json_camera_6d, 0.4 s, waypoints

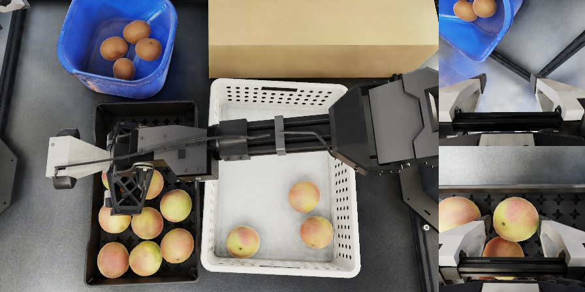R -185 59 661, -39 26 88, -3 -96 27, 60. L -342 -213 584, 22 -17 96, -85 45 28, 61. Camera 691, 2 -28 -96
{"right": {"position": [-0.185, 0.059, 0.661], "rotation": [-0.919, -0.076, -0.388, -0.034, -0.963, 0.269], "gripper": 0.060}, "left": {"position": [-0.342, -0.213, 0.584], "rotation": [0.477, 0.877, 0.049, -0.850, 0.447, 0.279], "gripper": 0.061}}

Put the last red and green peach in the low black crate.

{"right": {"position": [-0.139, 0.042, 0.582], "rotation": [-0.901, 0.161, -0.402, -0.253, -0.949, 0.188], "gripper": 0.061}, "left": {"position": [-0.342, -0.213, 0.584], "rotation": [0.477, 0.877, 0.049, -0.850, 0.446, 0.279], "gripper": 0.060}}
